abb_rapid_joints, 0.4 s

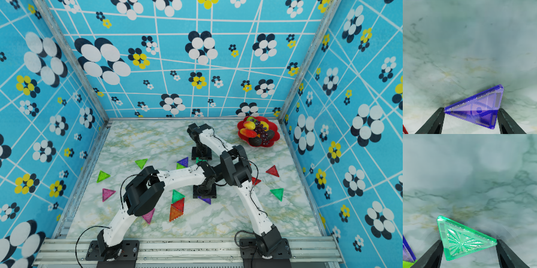R joints 31 146 128 -73 0 32, 418 -56 15, -2 0 -100, -2 -100 0, 62. L joints -59 130 100 -60 0 -59, 219 -66 15, -1 1 -100, -1 -100 -1, 62. Camera -116 -49 898, 64 -1 -77, -1 -100 0
T_ROB_R: MoveAbsJ [31.1,146.3,128.1,-72.6,0.0,32.0], vmax, fine, tool0;
T_ROB_R: g_MoveTo 61.9;
T_ROB_L: MoveAbsJ [-59.4,130.3,99.9,-59.9,-0.4,-59.3], vmax, fine, tool0;
T_ROB_L: g_MoveTo 61.7;

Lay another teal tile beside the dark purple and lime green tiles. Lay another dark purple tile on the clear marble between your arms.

T_ROB_R: MoveAbsJ [31.1,146.3,128.1,-72.5,0.1,32.0], vmax, fine, tool0;
T_ROB_R: g_MoveTo 85.2;
T_ROB_L: MoveAbsJ [-59.4,130.3,99.9,-59.9,-0.5,-59.3], vmax, fine, tool0;
T_ROB_L: g_MoveTo 85.0;
